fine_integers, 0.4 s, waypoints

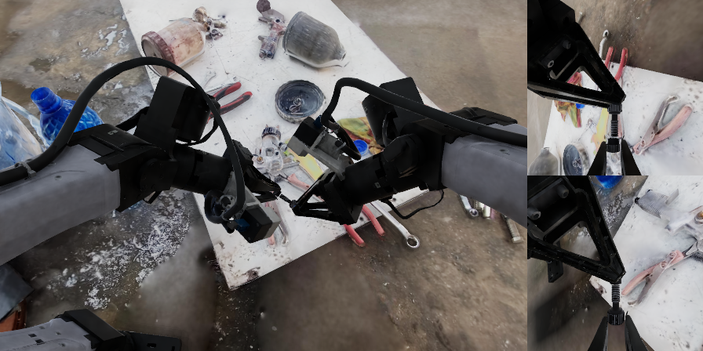R 237 -24 113, -13 75 -65, 78 -33 -54, 13. L 255 26 123, 13 -75 -65, -62 46 -64, 11. Camera 54 -7 562, 46 10 -88, 11 -99 -5
23737,-2387,11291,-20360,-10597,-3239,1350,25482,2580,12335,9656,-25361,12244,1119

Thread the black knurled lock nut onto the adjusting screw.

23842,-2383,11500,-20295,-10640,-3374,0,25495,2592,12319,9657,-25361,12244,0
